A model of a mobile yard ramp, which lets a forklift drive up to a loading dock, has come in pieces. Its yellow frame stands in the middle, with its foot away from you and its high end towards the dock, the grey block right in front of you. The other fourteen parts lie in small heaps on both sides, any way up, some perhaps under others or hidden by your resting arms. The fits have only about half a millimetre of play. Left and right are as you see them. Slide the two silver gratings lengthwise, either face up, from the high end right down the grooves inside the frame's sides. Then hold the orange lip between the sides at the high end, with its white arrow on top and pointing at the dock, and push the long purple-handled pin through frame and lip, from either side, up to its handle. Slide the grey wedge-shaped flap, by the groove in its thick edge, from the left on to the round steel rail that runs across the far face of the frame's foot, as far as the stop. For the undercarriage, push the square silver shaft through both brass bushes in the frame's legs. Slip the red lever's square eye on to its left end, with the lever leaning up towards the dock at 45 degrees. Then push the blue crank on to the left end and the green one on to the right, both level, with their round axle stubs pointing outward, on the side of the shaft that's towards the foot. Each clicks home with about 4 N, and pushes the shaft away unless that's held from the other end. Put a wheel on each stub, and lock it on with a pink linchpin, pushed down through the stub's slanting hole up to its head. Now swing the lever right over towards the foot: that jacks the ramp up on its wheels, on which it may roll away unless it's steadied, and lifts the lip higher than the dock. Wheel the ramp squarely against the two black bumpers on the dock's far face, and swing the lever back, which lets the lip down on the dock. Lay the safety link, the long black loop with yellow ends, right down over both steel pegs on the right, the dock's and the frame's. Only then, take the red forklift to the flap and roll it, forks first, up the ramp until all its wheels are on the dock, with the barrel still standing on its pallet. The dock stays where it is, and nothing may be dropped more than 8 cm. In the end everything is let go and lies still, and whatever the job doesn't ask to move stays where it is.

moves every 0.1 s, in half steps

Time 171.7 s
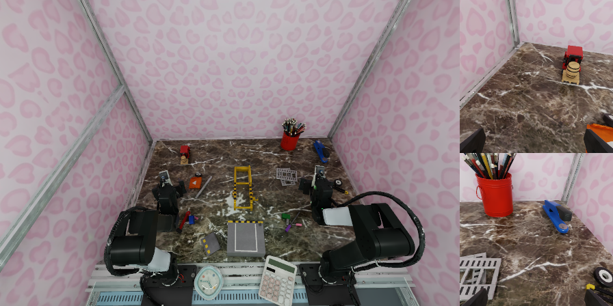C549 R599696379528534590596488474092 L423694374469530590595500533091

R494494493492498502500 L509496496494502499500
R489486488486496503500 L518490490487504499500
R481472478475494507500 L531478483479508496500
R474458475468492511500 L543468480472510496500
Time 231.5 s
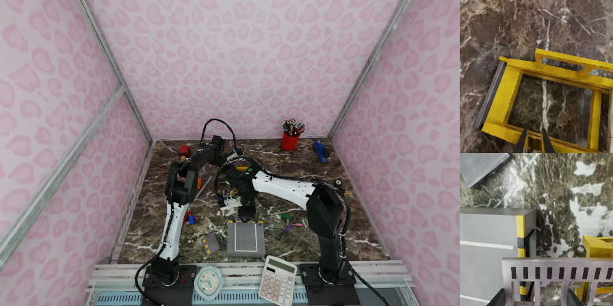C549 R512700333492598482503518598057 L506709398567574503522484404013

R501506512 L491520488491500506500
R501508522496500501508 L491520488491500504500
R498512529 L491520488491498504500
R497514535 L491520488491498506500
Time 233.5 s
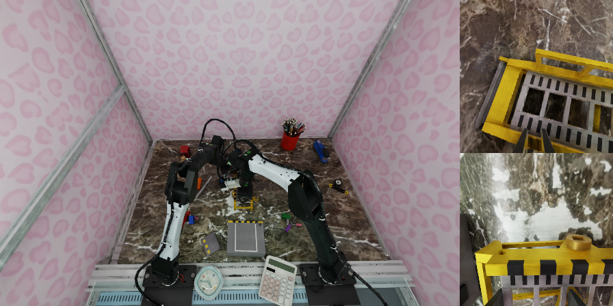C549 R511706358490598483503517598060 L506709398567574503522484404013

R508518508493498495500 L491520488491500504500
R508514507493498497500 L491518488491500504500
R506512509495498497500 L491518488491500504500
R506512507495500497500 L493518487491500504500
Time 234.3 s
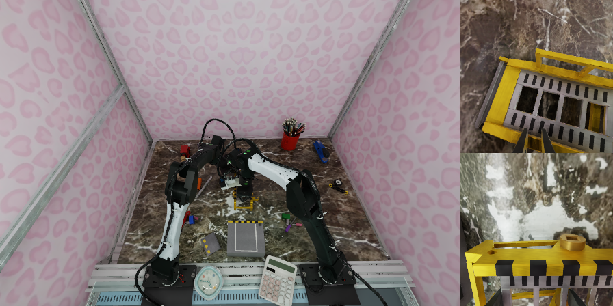C549 R512706360490598482502518598060 L506709398567574503522484404013

R505512503 L491518488491500504500
R505510503 L493518487491498504500
R505510503 L491518488491498504500
R503506503 L491520488491500504500
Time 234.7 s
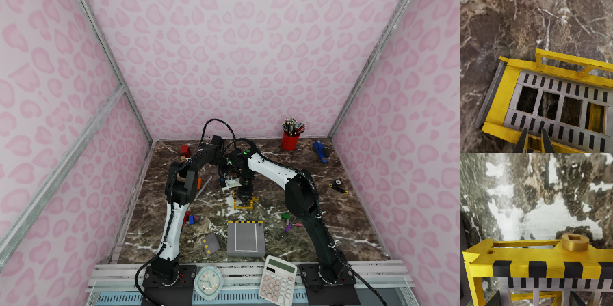C549 R512707360491597479502521598060 L506709398567574503522484404013

R501504506 L491520488491500504500
R499502506 L491518488491500504500
R499502506 L493518487491498504500
R499502506 L491518488491498504500
R499502504 L491518488491498504500
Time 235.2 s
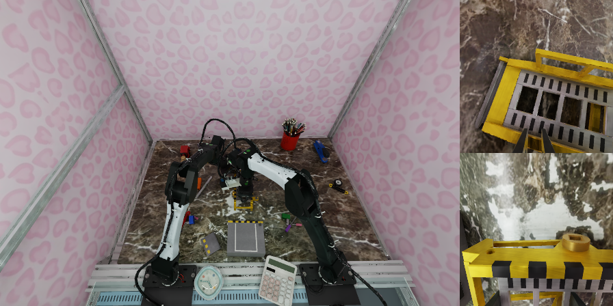C549 R512708359491597479502521598060 L506709398567574503522484404013

R501502504 L493518487491500504500
L491518488491500504500
R500500500500500500508 L490506492491498504500
R500500500500500500508 L487494497491498506500
R502498498500500500505 L475474497493500504500
R499498496 L466456503
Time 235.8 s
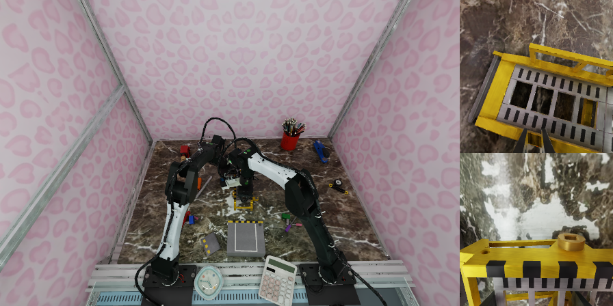C549 R512708360491598480502520598067 L505709396564577499523480405013

R501496496 L446450508503504497500
R501494496 L428442509512508491500
R501494496 L434442518518508488500
R499490496 L432438519525510484500
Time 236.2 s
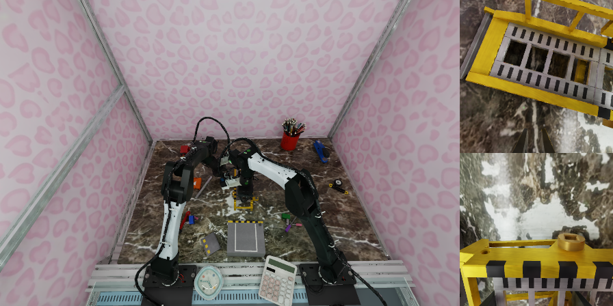C549 R512708360491598480502520598067 L493711392560579492523473407013

R500486498 L436428518533514481500
R500484498 L430422517538516477500
R500484498 L452418523538514475500
R502480500 L449420528537514473500
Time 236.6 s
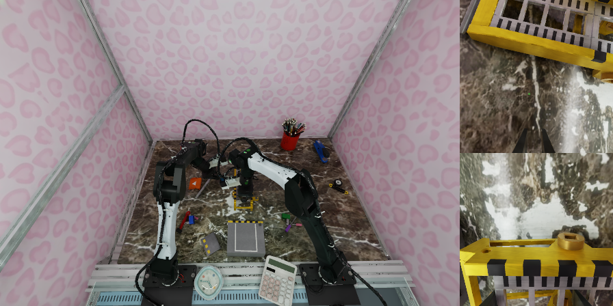C549 R512707361491598480502520598067 L481711390560580491518475405013

R502474500 L446426524537516473500
R502472502 L436432518537518473500
R502474500 L451430519535514474500
R504474499498504500500 L447432520537512473540
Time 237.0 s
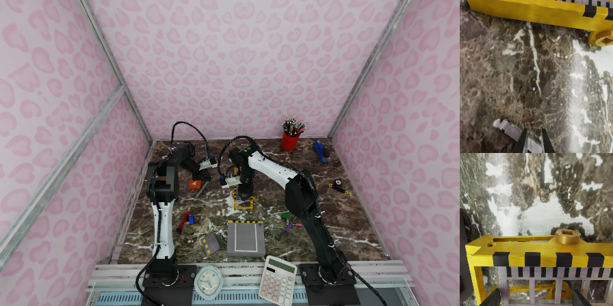C549 R513705361491598481502520598067 L469712388562578490512478403021

R505472497498506500500 L445434518537514473540
R507468492498508500500 L434438516539514473540
R504472481496508499500 L449440521536512476536
R506464472496514499500 L445448520536512476527
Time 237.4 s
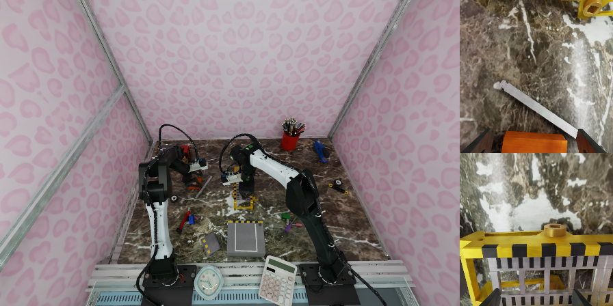C549 R514704364491598483505517598067 L458711385564576491506483402082

R511454467496522499500 L444458516534512478510
R515448464498524500500 L442464517534512478500
R522438458502536502500 L441472519532510479500
R526430458505546503500 L441480519530508479500
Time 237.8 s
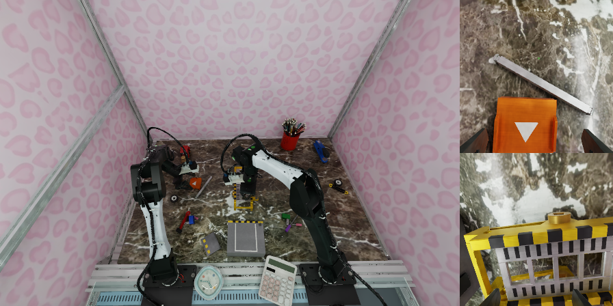C549 R517702361492598484517518597067 L448711383566574490499489401087

R529434457507554503500 L464480524526506480500
R528440461509558502500 L484472532525504482500
R526452460509560502488 L500464539525500484500
R524460458509560502488 L505460542524498487500
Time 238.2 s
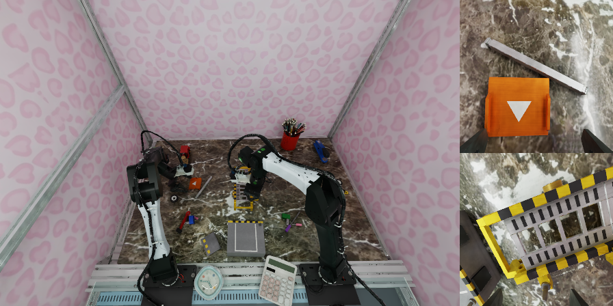C549 R523696356490599491541513590060 L444713381568573489495490401087

R524464458509560502492 L505462540522496487500
R524464462511562502500 L505462540521496485500
R524466462511562504500 L506466536519496486500
R524470460511560504500 L507474525514496489500
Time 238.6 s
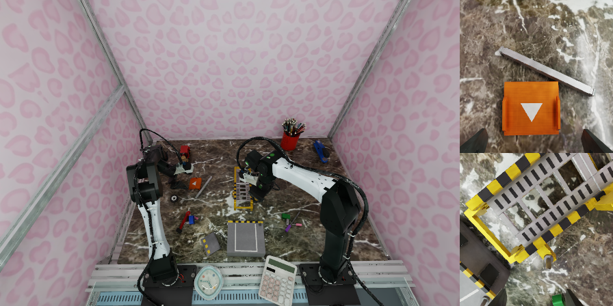C549 R529694351491600498566508575055 L444710384570571494495497400087

R524474458511560504500 L507484515508496490500
R524478460509560504500 L502490510505496495500
R524482460509560504500 L500494508
R526484462511560502500 L497496507
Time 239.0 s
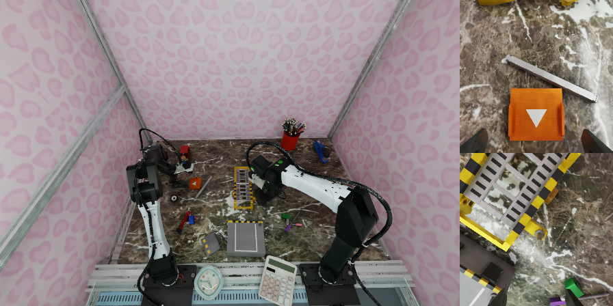C549 R534693346492600505584504554055 L445709386573569496496499400087

R526488462511560502500 L497498505
R526490462511562502500 L497498503
R529494463511562504500 L496498501
R531496463513562503500 L496498501
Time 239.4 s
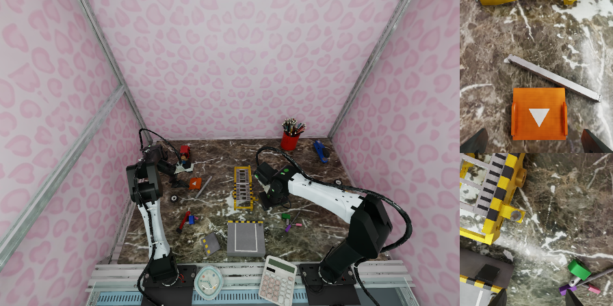C549 R540694341497599511596500529055 L445709386572569497496500400087

R531500463513562501500 L498498498
R531502463513562501500
R531506465513562501500
R535508464513562501500
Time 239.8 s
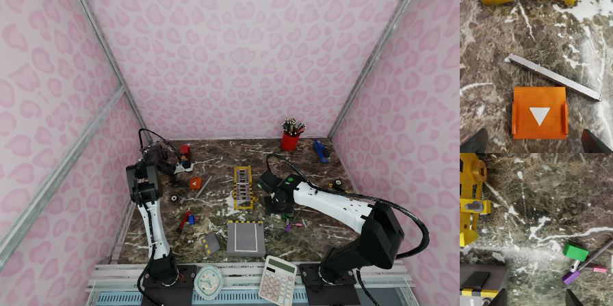C549 R545696337503599516600497502055 L445709386572569497496500400087

R536510466513562501500
R536512466515562501500
R537516465515562501500
R537520465515562501500
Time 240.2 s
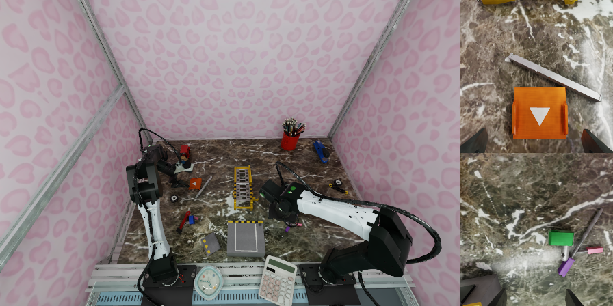C549 R550700332509598519596496474055 L445709386572569497496500400087

R537524465515562501500
R536524468515560501500
R527518476512546499500
R524514480513540501500
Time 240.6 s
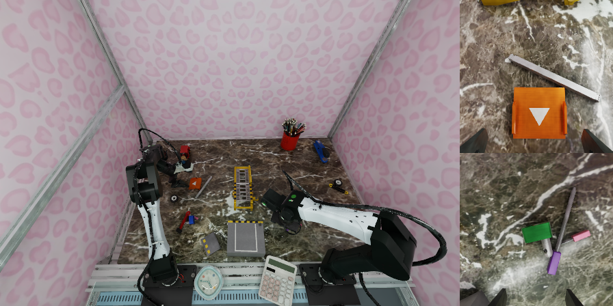C549 R555704328516597520587496450055 L445708386572569497496500400087

R521512483511534502500
R520514479508530500500
R518510480508524498500
R515506482506518499500
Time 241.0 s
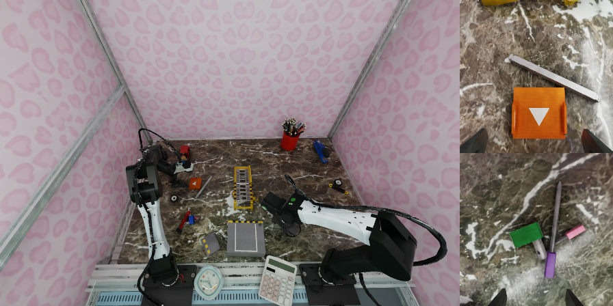C549 R556707327518596521579499439055 L445708386572569497496500400087

R517506484506516499500
R519508484506516499500
R520510481505516497500
R517508482505514497500
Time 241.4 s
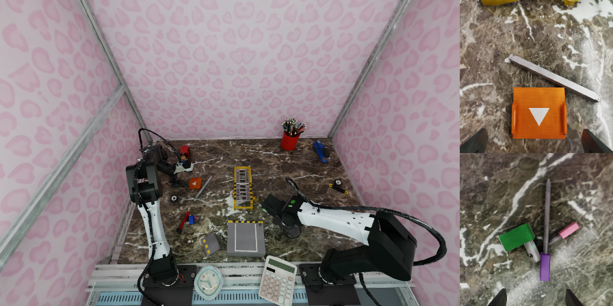C549 R558709326520596521575499434055 L445708386572569497496500400087

R513502485504510499500
R512500487504508499500
R512498489
R512498489
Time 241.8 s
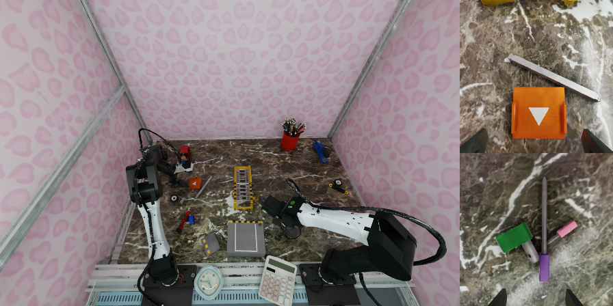C549 R558709325520596522573500432055 L445708386572569497496500400087

R512498489
R512498487
R510496490
R508496492
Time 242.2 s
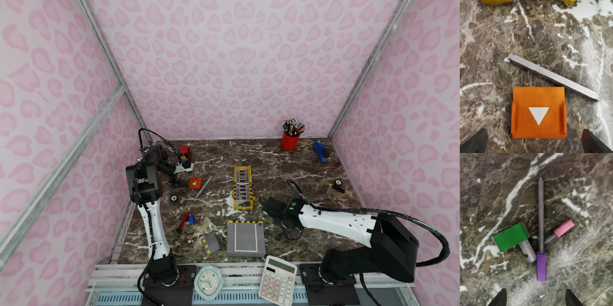C549 R558709325520595523572501431055 L445709386572569497496500400087

R507498494
R505500495
R503502497
hold
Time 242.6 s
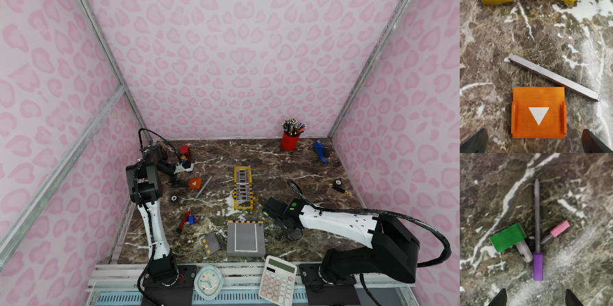C549 R559709324521595522572501431055 L445709386572569497496500400087

hold
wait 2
R500506500507498492479 L503510495500500490500
R502512498514498487479 L507522492500500482500
R502518498520498479488 L515528493500500482500
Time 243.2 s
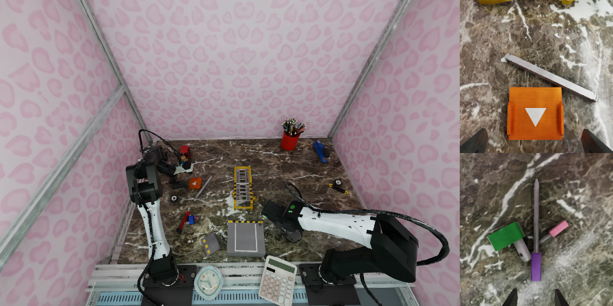C549 R559710323524594526574499432035 L445709385573568496496499400087

R502520502524500478500 L518532498501500484500
R500512508519502486500 L521534504501500487500
R501504512515504495500 L520534506502500489500
R501508516510506500500 L517536504500498490500
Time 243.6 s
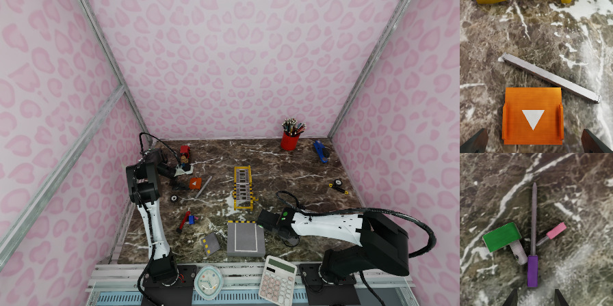C549 R560712323531589532574498433035 L446712384574567497496500400087

R503518514506504501500 L519536504500498490500
R505524511 L521532504498498490500
R503526512 L522530506498500490500
R501522512 L520524506498498490500
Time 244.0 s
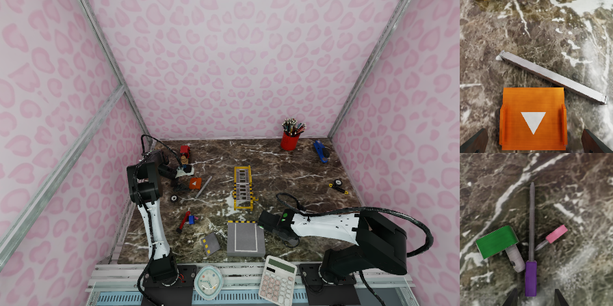C549 R561715323532589533573499432035 L447714385574567498496502400087

R499520513 L517524502495498489500
R498518511 L515522501495498489500
R498516511 L515520501494498489500
R498512509 L515520501495498489500
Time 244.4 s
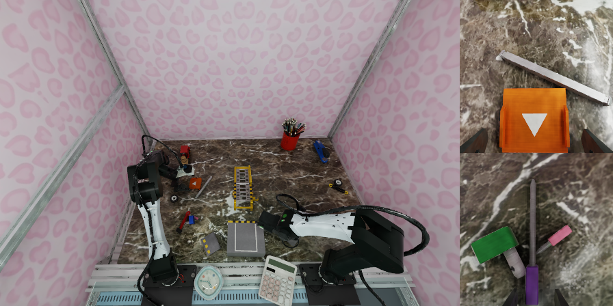C549 R561717324531589533573500432035 L447715385575567498496502400087

R498510509 L515518501495498489500
R499506506 L513516501496498491500
R501506506 L509508502
R501504506 L504500501500500498466
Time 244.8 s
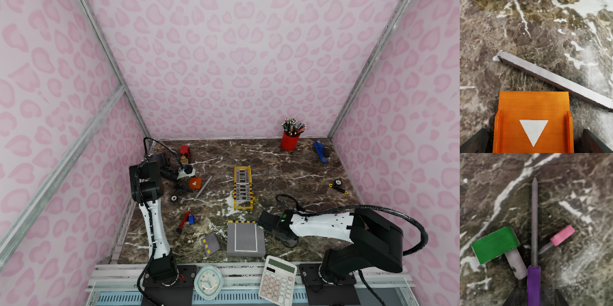C549 R560718324531589534573500432035 L448717385577563497497500400079

R501504506 L502496502500500500466
R501504504 L500498502500500500481
L498498500500500500488
L498498500500500502488
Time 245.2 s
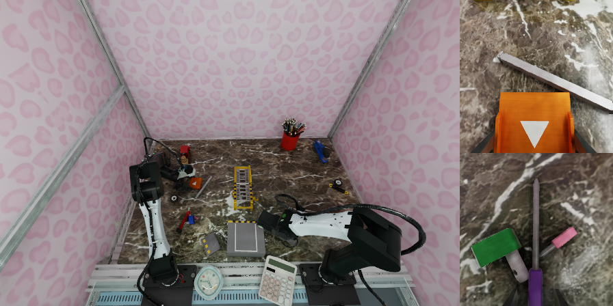C549 R561718325531589534573500432035 L449717385577563497497500400065

L498498500500500502488
hold
hold
R502500500500502500465
R500500500500502500465
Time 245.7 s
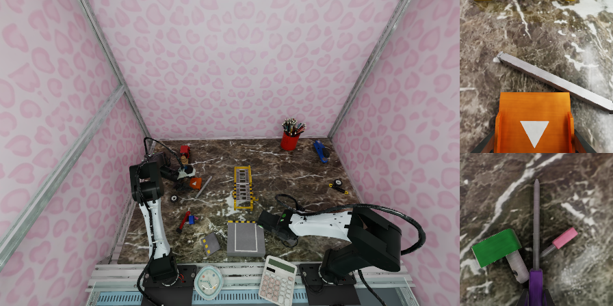C549 R561718325531589534573500432013 L449717385577563497497500400065

R500500500500500500485
R500500500500500500490
R500500500500500500490
R500498500500500500490
L498492500
L498486500
L498476500
L498468500
R500494500 L498458500
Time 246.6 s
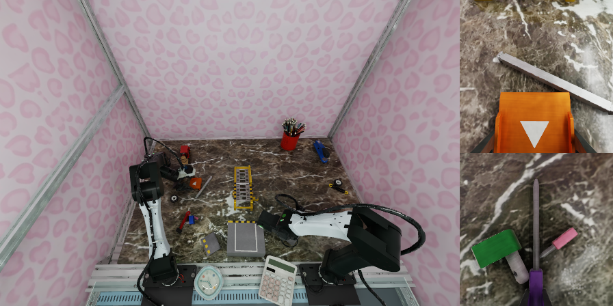C549 R561718325532589534573500432011 L449717384578563497497499400065

R500488500 L498448502
R500480500 L498452502
R498474500 L498458500
R495470503 L498464500
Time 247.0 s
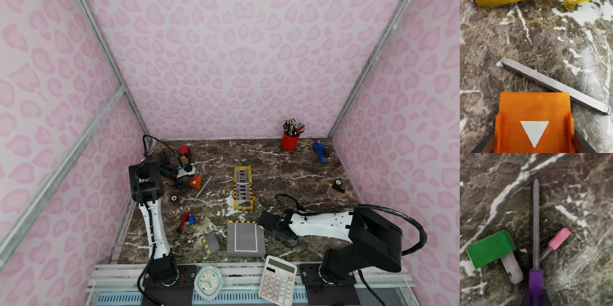C549 R562717324533588533573498432011 L449714385578563497497498400065

R491468506 L498470500
R491468506 L498472500
R491468504 L498472502
R493470504 L498474502
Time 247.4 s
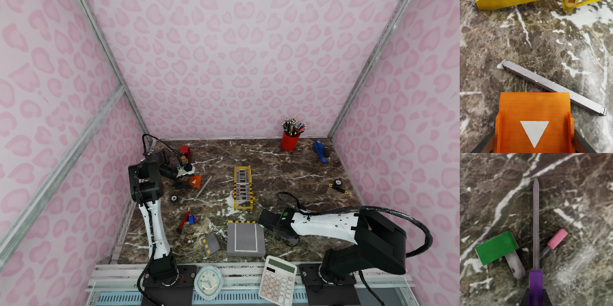C549 R562714324533588533573498432011 L449712385578563497497499400065

R491476504 L498482502
R493482504 L500494500
R491486504 L500504498
R489486506 L500506498
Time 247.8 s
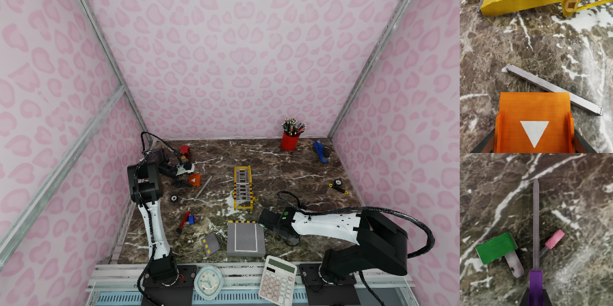C549 R562713324533588533573498432011 L449710385577564498497500400065

R489486506 L500506498
R489486506 L500506498
R489488506 L500506498
R493492504 L500504500
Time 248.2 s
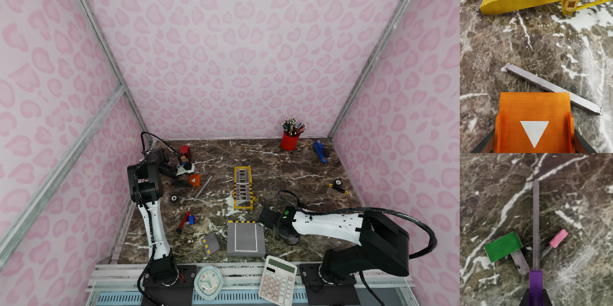C549 R561712325532589534573500432011 L449710385577564498497500400065

R498498500 L500504500
L500504500
L500504500
L500504500
L500504500
hold
L500504500
R505498503498494500490 L511498494498494500490
R508496508498486500490 L520494488498488500490
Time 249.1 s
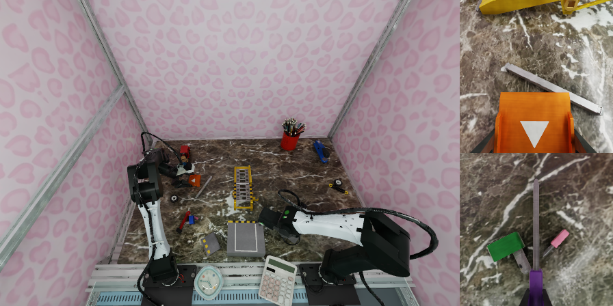C549 R561711325531589534574500433011 L449711384577564497498499400065

R516492517496474499490 L538484475496476501490
R523496520491464498490 L548464475498466502490
R527500523489454496490 L557452481501456504490
R526502525487446497490 L561448491503448503490
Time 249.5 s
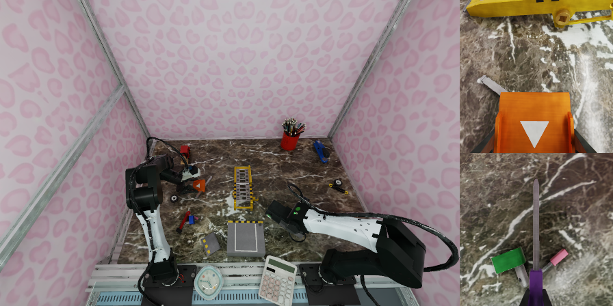C549 R566708329527589537582499443011 L457708375575566503511493401065

R522504526485440499490 L564456494501442504490
R516506527486436501490 L563462497499440504490
R510508528486432501490 L559466499499438504490
R506510529486430503490 L556466502499436504490
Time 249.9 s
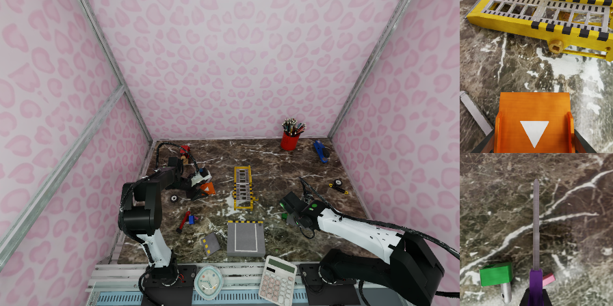C549 R573707333520591537593494464011 L469703366570570517533489406065

R503512532486428503490 L554466503501434504490
R501512533487428505490 L552464505501432504490
R499510535487428507490 L552464505501430504490
R497510535490428510490 L550464505503428503490
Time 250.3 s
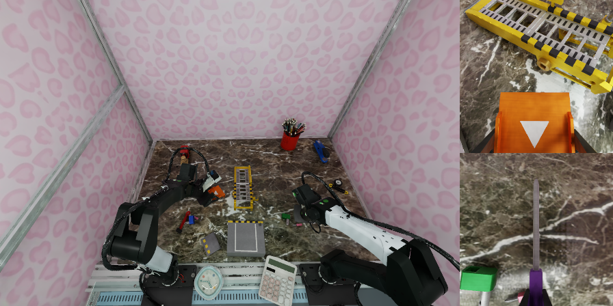C549 R578708337512594533599490490011 L480699359560575529555487418065

R496510538492426510490 L550464505503428503490
R493508542494426511490 L548464504503426503490
R492506549497426513490 L546464506504424501490
R492500557499428515490 L546464502504422501490
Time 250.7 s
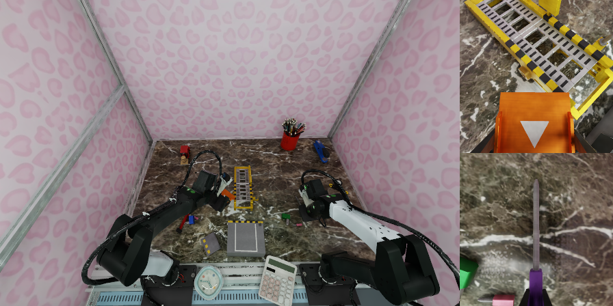C549 R583711339504597525598492518011 L491697352546580538574489434065

R493498561501428514490 L543464501506422501490
R495498561501428514490 L545460500506422499490
R495506552501432514490 L548454504508422498490
R495516544501436514490 L548460506508422498490
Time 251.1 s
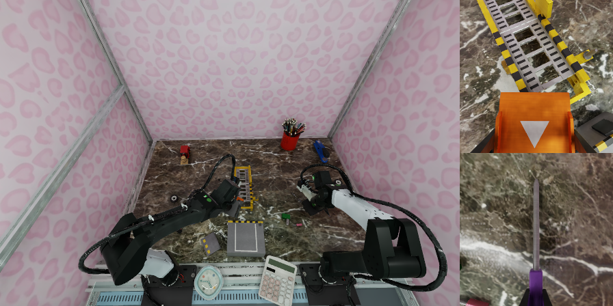C549 R587711347495597522589494545011 L502694345531583546589491455065

R488516527501450512490 L528470516507436496490
R485524516498460511490 L519478514507440496490
R485530505496470511490 L517482511508444498490
R486534503494474511490 L525482511510448498490
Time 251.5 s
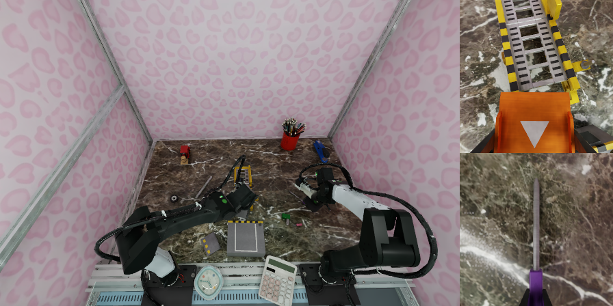C549 R588712352490597524581494559011 L506693342518585549597494476065

R487536495492482510490 L528488508511458495490
R485536489490486508490 L517494513511462495490
R486538483489490506490 L510496518511466495490
R487538478487492507490 L514494519513472495490
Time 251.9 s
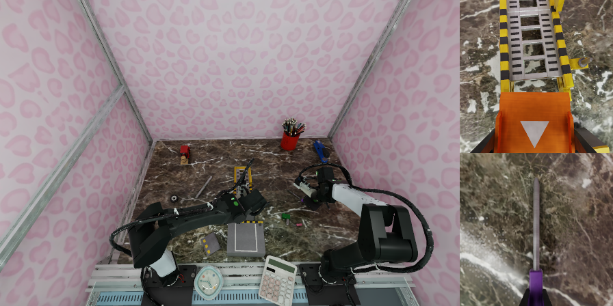C549 R587713354488596526578493563011 L509695339510587549599495488065

R489536476485494505490 L513488522515478495490
R490536472485496505490 L511490524515482495490
R491534469485496505490 L511494524515484495490
R491534469485496505490 L512498526515486495490
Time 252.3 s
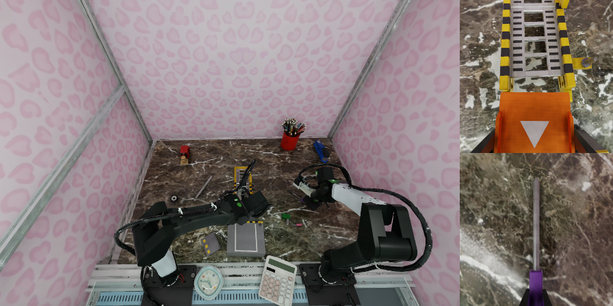C549 R587714355487596526577493563011 L510696339507587549600496493065

R491534469485496505490 L514498526515488495490
R491532467485496505490 L512492526515488495490
R493526469484498503490 L512488526515490493490
R494516473488498503490 L512486526517490492490
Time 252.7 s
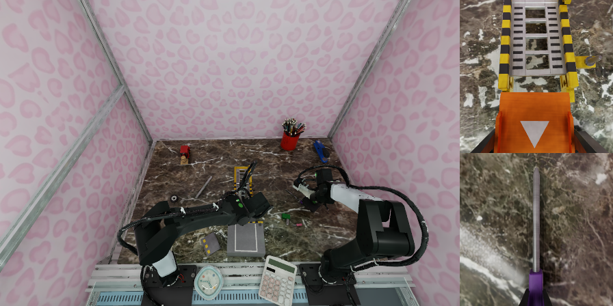C549 R587717354485596523577497564012 L510697339506587549600496494065

R497508478490498502490 L512486526517492492490
R498504482494498499490 L512486526515492493490
R499502486 L511488524513492495490
R502500489 L508492517509494496490
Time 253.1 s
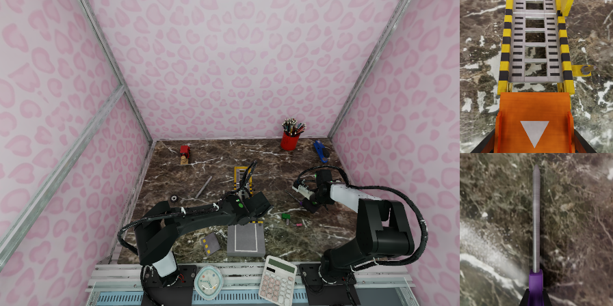C549 R586718352484596521576499564011 L511696340507585553600495496065

R502500491 L507494513507496496490
R503500493 L504494509
R502500498 L503496503
R502498500
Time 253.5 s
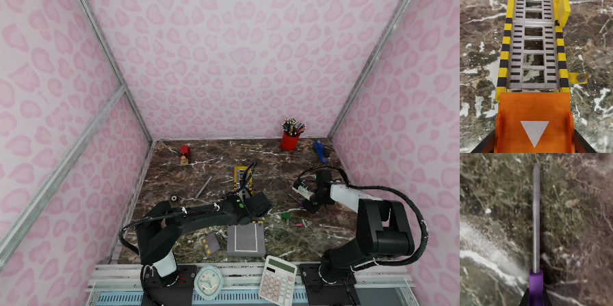C549 R586718351484597519576500565011 L511696342507583556600493498065

hold
hold
hold
hold
